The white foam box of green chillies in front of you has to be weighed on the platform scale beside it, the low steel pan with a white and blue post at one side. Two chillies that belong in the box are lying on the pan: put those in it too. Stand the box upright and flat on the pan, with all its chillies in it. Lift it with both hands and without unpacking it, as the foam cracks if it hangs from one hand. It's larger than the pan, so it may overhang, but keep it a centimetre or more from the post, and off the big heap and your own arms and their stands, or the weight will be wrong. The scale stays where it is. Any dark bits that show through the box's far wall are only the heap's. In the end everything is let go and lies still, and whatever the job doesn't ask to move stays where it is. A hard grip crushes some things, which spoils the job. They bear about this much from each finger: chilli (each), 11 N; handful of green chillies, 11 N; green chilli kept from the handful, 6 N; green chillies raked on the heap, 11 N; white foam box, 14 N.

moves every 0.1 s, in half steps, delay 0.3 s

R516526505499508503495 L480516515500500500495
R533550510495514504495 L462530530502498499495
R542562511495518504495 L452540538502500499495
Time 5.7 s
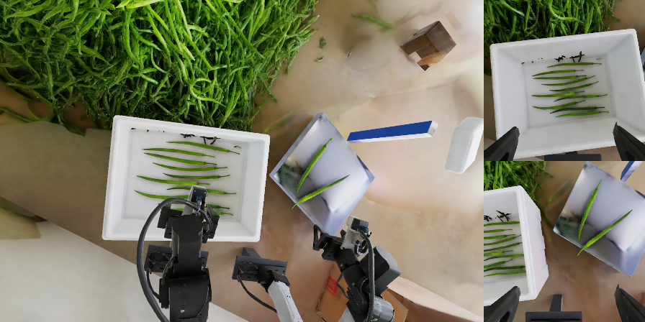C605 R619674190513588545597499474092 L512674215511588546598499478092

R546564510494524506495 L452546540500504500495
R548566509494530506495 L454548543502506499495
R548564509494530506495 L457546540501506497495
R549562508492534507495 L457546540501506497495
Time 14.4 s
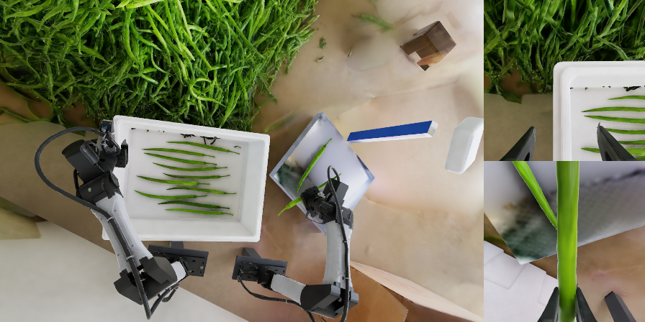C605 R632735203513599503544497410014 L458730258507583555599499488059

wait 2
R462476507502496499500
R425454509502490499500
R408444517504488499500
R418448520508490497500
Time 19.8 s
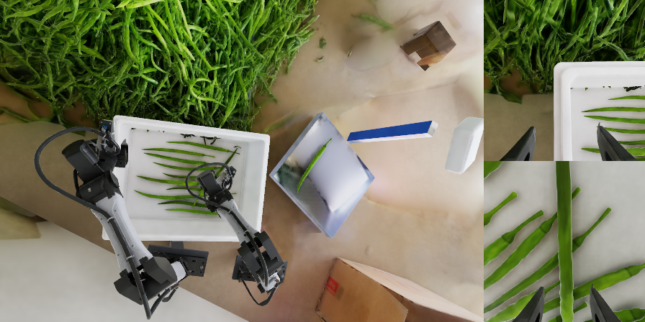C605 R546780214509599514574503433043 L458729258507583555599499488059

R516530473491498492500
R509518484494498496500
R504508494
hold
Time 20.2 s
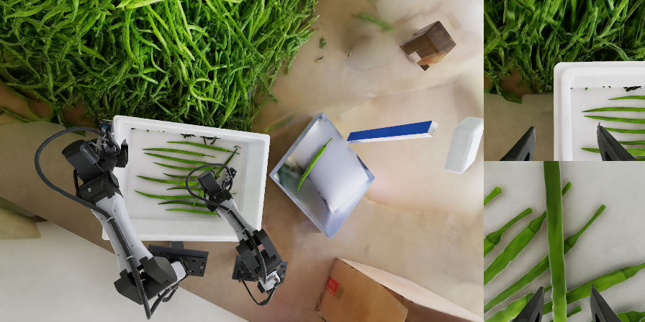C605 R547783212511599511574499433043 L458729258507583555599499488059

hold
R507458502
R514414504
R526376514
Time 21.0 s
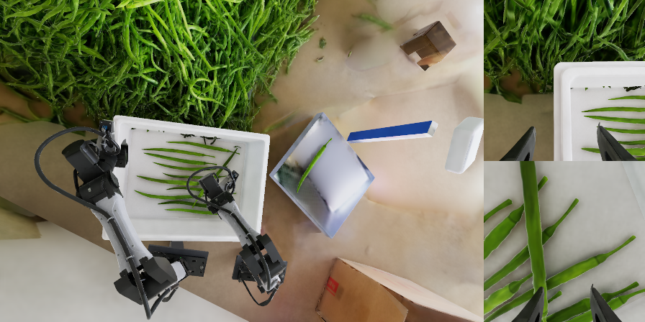C605 R551775208515599506576493435043 L458729258507583555599499488059

R545354546513496508500
R551350550516496509500
R558352552516496509500
R574368549513494508500
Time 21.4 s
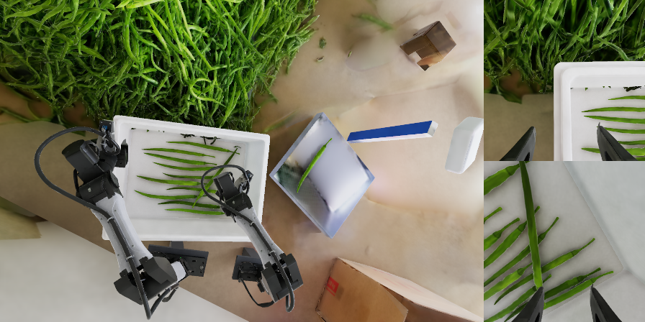C605 R560756209515599504575491435043 L458729258507583555599499488059

R584380547513492508500
R586406542513492508500
R581426540513492508500
R575440533511492509500
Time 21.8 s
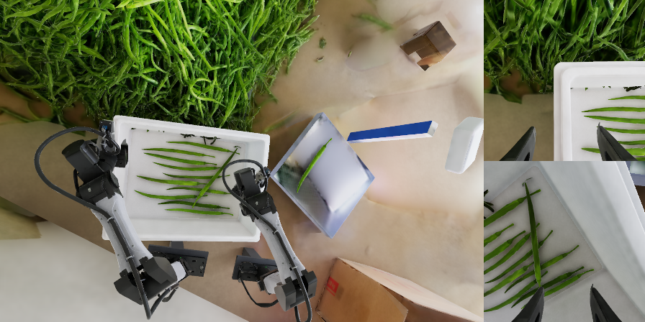C605 R571739214515599505576492435043 L458729258507583555599499488059

R574450532511492509500
R577458533511492507500
R579464532511492507500
R579474532511492507500
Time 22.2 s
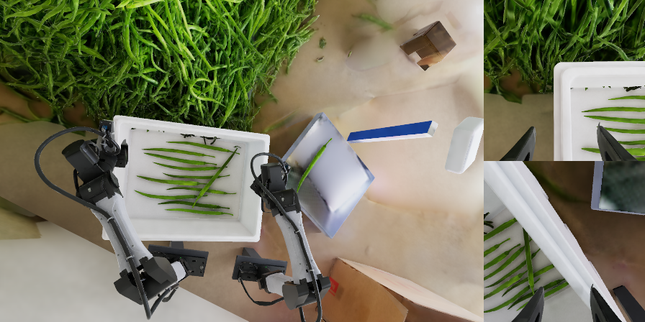C605 R586733218514599506577493437043 L457729258507583555599499488059

R579484534508492506500
R577492535508492506500
R578502537508492506500
R580504536508492506500
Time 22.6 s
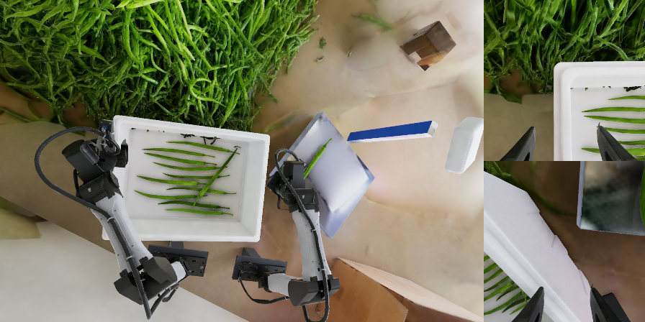C605 R600731220512599507578495438043 L457729258507583555599499488059

R577504535508494506500
R577506535510494505500
R580508536510496505500
R579510534510496503500
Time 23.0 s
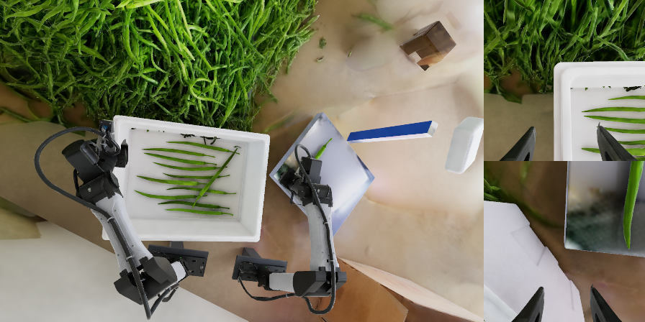C605 R613735223511599507579495439043 L457729258507583555599499488059

R580512536510496503500
R580512536508496504500
R582510535510498503500
R584510535510498503500
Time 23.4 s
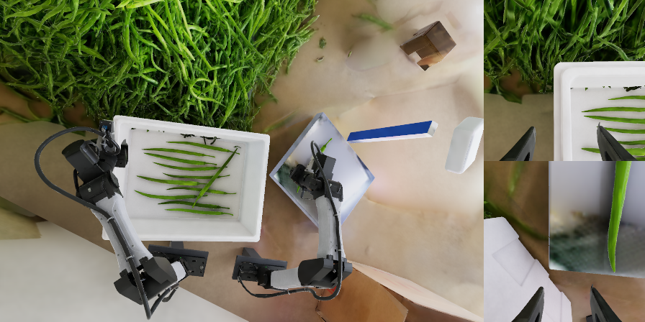C605 R625740226511599507580496440043 L457729258507583555599499488059

R583510533510498503500
R579508532510498503500
R557500525510498503500
R546498522510498503500
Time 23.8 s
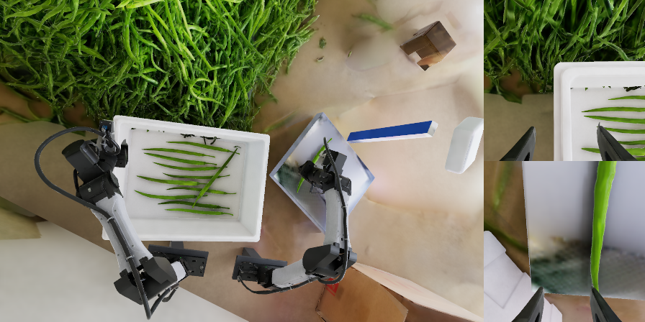C605 R638746229511599507580495441043 L457729258507583555599499488059

R540496524510498505500
R542498524510500505500
R540500518508500504500
R534496514508500504500
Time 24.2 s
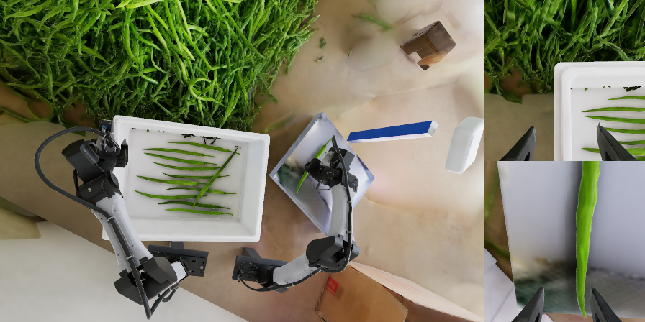C605 R646750231511599507581495441043 L457729258507583555599499488059

R529492516508500504500
R526490514510502503500
R526490514510502503500
R528492514508502504500
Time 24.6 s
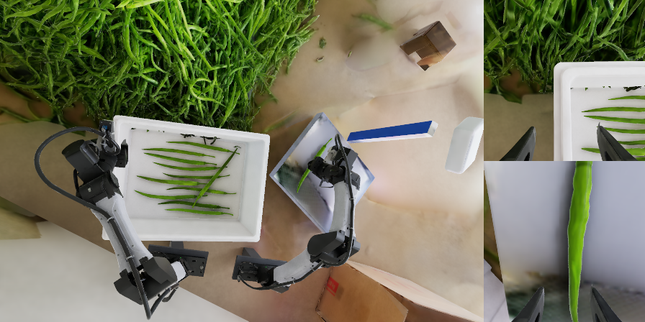C605 R651752232511599508581496442043 L457729258507583555599499488059

R529490516510502503500
R522488514508502504500
R517484511508502504500
R513482513510502503500
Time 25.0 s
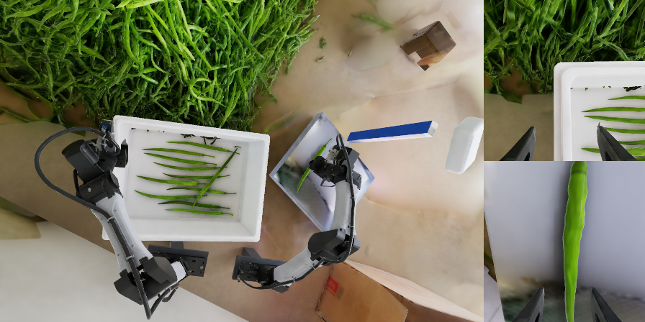C605 R653754233511599508582496442043 L457729258507583555599499488059

R512482511510504503500
R512484511508504504500
R512484511508504504500
R511484509508502504500
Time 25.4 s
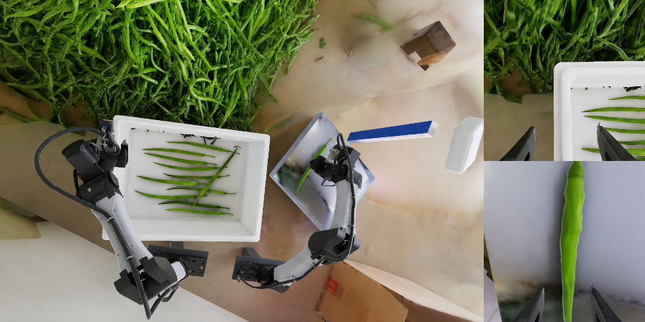C605 R654754233510599508582496442043 L457729258507583555599499488059

R506492504
hold
R499496503
hold
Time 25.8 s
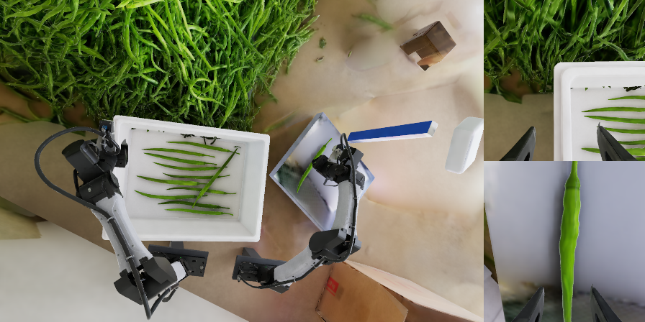C605 R656752234509599511581499441043 L457729258507583555599499488059

hold
hold
R503516503499500498495
R504532507499500498495
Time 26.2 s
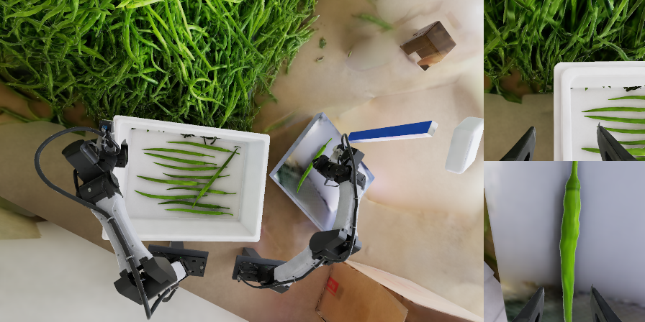C605 R656752234508599512581500441043 L457729258507583555599499488059

R507542508499500498495
R504534505497500499495
R503528503499500498495
R504520505
R503522503
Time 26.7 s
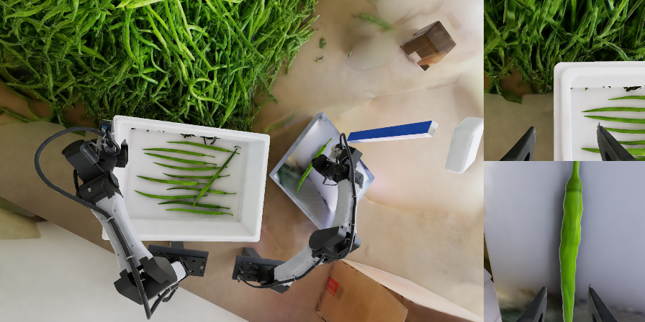C605 R656756235508599511581500441037 L457729258507583555599499488059

R498528494
R497534491
R494540487494498502500
R492542484492500503500
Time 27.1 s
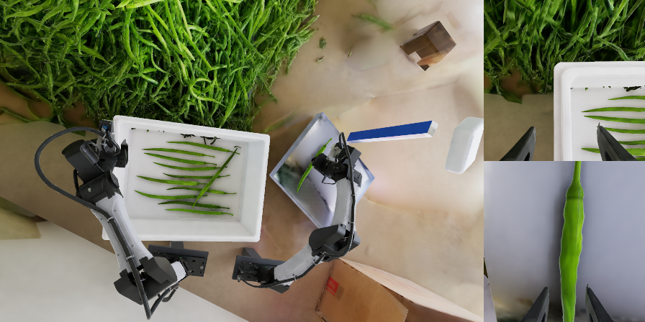C605 R657758237510599514581500441034 L457729258507583555599499489059

R492538482492500503495
R492532484494500502495
R493526486494500502495
R493524486494500502495
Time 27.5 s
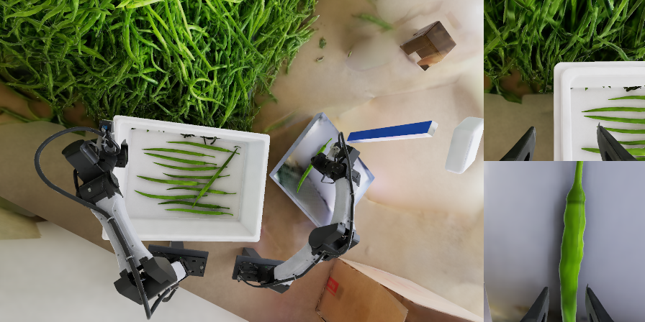C605 R657760237510599514581500441033 L457729258507583555599499489059

R493524486494500502495
R493522486494500502495
R494518487494500502495
R497514491496500501495
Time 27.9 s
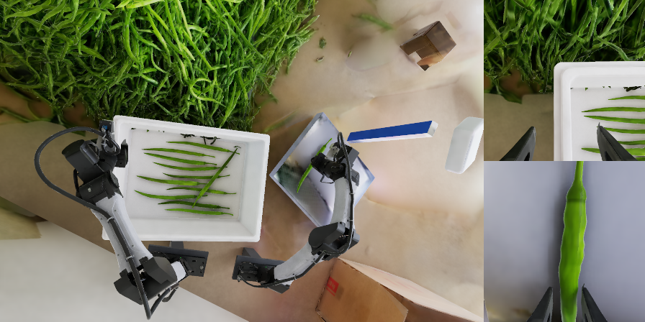C605 R657761237510599514581500441025 L457729258507583555599499489059

R497510492498500501495
R498506494498500501495
R499502496
hold
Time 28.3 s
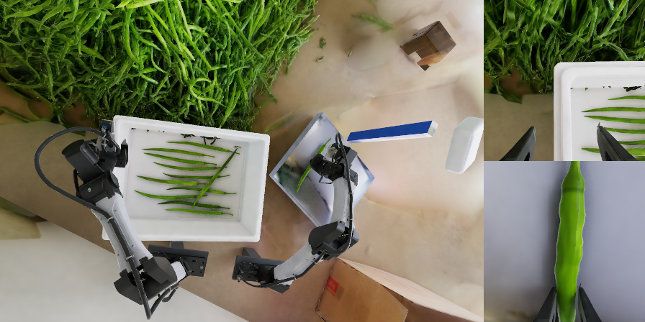C605 R657763236509599512581500441019 L457729258507583555599499489059

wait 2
R486460496
R473422496
R446396495
R432372511511500494500
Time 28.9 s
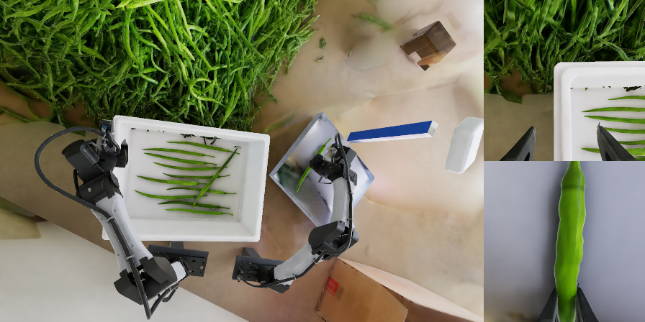C605 R657763236509599512581500441016 L457729258507583555599499489059

R414356521516500490500
R405356520516502490500
R402372510514506491500
R404386503513508494500
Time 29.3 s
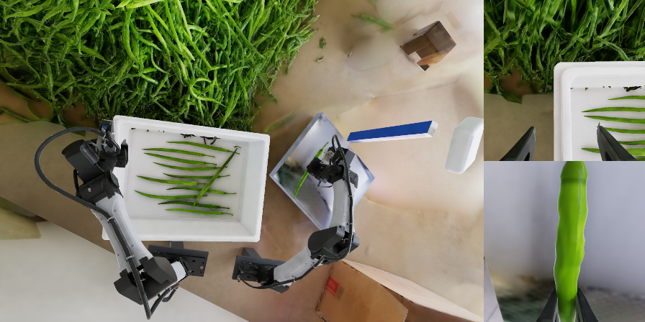C605 R648756231505600505582499442015 L457729258507583555599499489059

R436414503513508494500
R471436508513508494500
R494454508510508492500
R502462506508506493500
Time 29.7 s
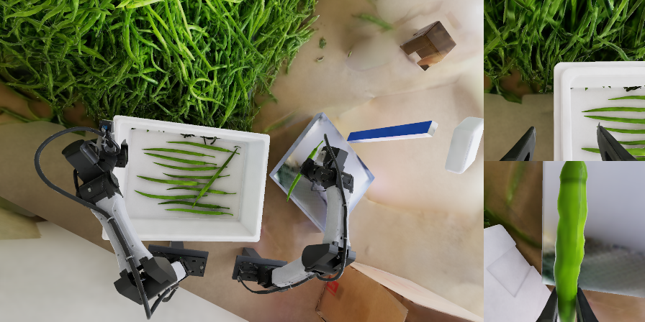C605 R631741231505600507583499444015 L457729258507583555599499489059

R503462508508504493500
R501462508511504494500
R501462508511502494500
R498468507509502495500
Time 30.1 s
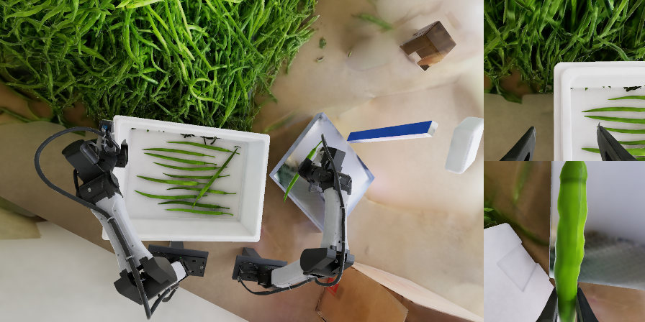C605 R629739231506600507581499442015 L457729258507583555599499489059

R498484507
R498500505
R499506503
R501506502
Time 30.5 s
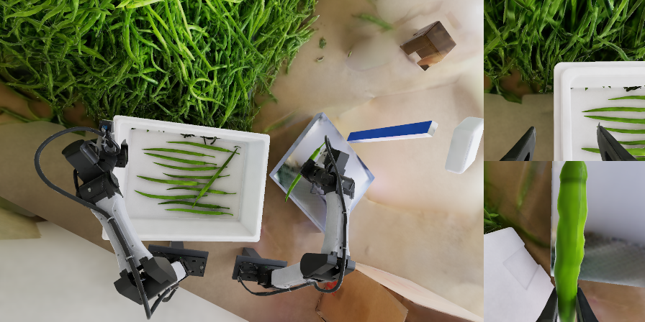C605 R630734231509599511580499440015 L457729258507583555599499489059

R500506500
R500506500
R499506498
R500506500
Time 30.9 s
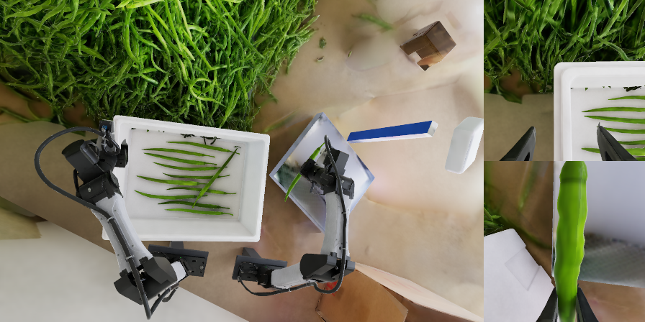C605 R630734232510599512580499440015 L457729258507583555599499489059

R500506500
R500504500
hold
R472492497
R444482492
R427472489
R421458487503504501500
R424452488504508501500
R427458485504508499500
R425470484502508499500
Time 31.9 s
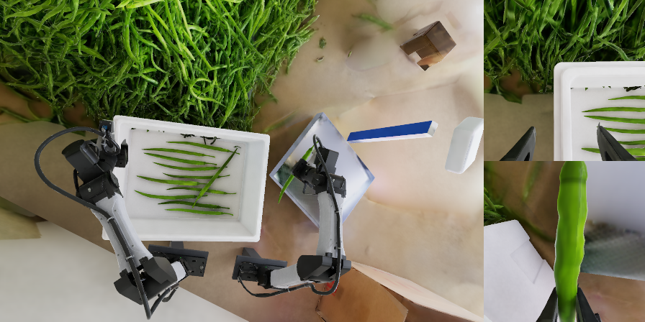C605 R620734231509599510581499442015 L457729258507583555599499489059

R424478482502510499500
R426480483502510499500
R426482483502510499500
R424482482504510499500
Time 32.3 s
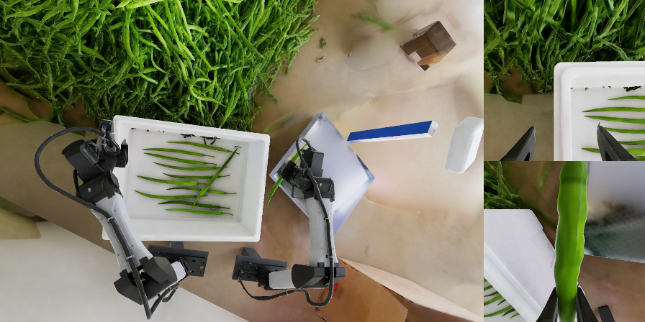C605 R607730230509599510581499441015 L457729258507583555599499489059

R428484480502510499500
R426482483504510499500
R426484483504510499500
R428484482502510499500
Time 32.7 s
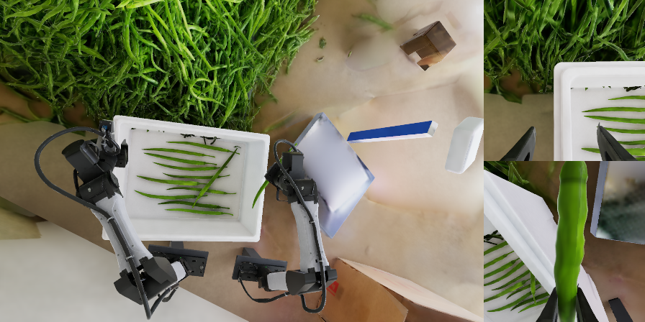C605 R593729228509599510580498440015 L457729258507583555599499489059

R426484483502510499500
R427482485504512499500
R429482491504510499500
R428486493504510499500
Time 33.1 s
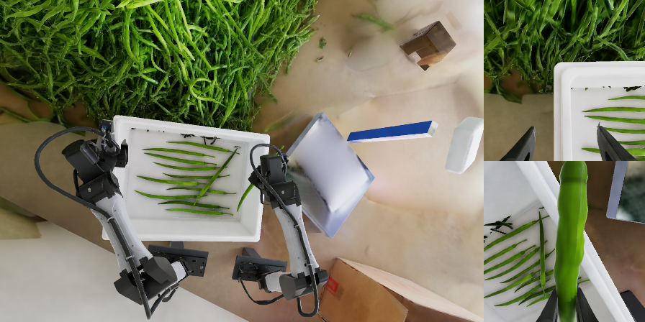C605 R579729225510599509579498439015 L457729258507583555599499489059

R424490501506510500500
R427498502506510498500
R429520501501510497500
R432534500501510497500
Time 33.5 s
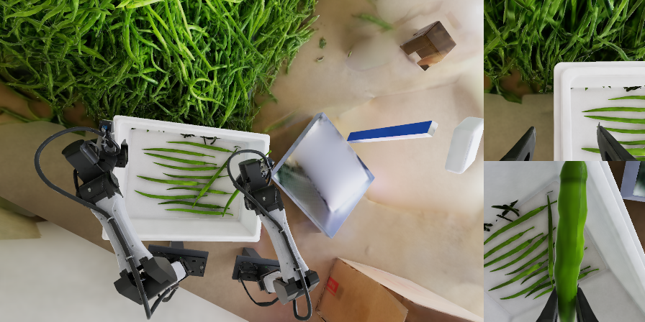C605 R566728222510599509578498438015 L457729258507583555599499489059

R439538500499510498500
R444548504502508499500
R452560508504508499500
R460566505502506499500
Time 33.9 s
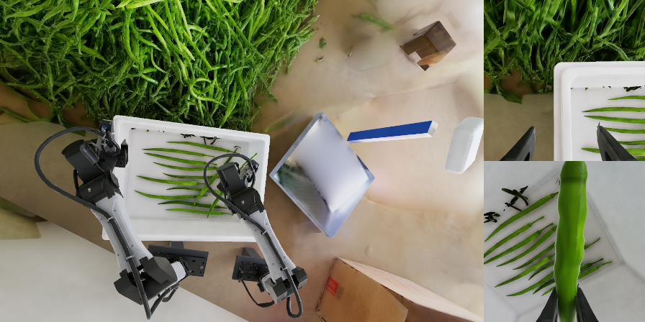C605 R553732220511599509577497437015 L457729258507583555599499489059

R475582494497506497500
R486594490494504496500
R492594488494504494500
R495594487494502494500
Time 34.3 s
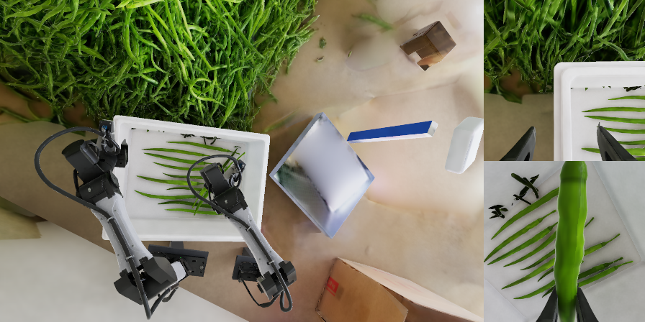C605 R544740221509599513576501435015 L457729258507583555599499489059

R494596489496502495500
R496594489496502493500
R497596486494502494500
R498594488494502494500
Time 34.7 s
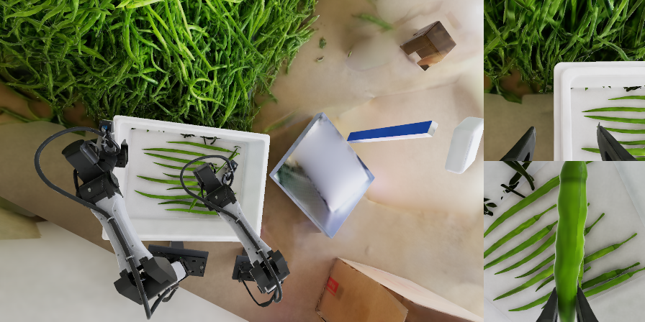C605 R540754221509599512575501434015 L457729258507583555599499489059

R500588487496502493500
R504566488496502493500
R506556487496500495500
R506552494
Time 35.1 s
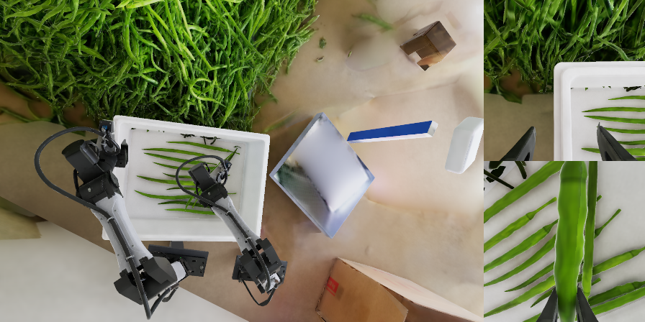C605 R538767220510599512575501434015 L457729258507583555599499489059

R508552491496500495500
R511552488494500494500
R509544489494500494500
R508538491496500495500
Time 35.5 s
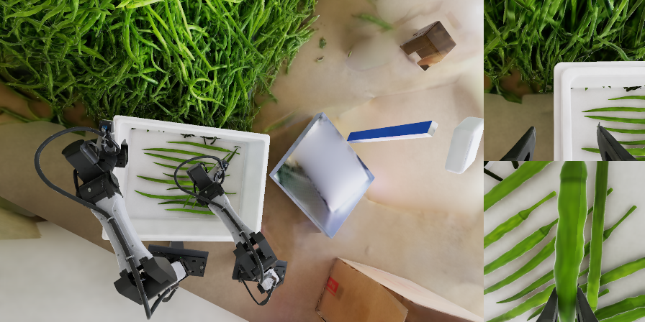C605 R537775220510599513575501434015 L457729258507583555599499489059

R506534494
R504532494
R508534491
R507534489496500495500
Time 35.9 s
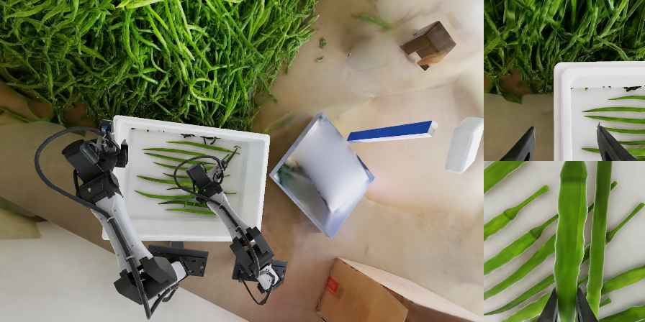C605 R538779220510599511575500434015 L457729258507583555599499489059

R508528491496500495529
R508522491496500495529
R508518493496500495514
R508518493
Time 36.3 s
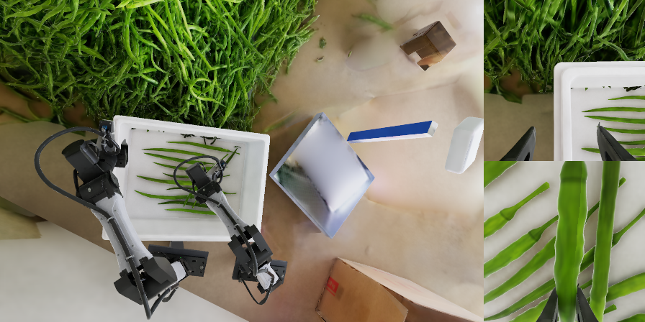C605 R537782220510599511575500434023 L457729258507583555599499489058

R506516494
R506516494
R505512496
R502504499
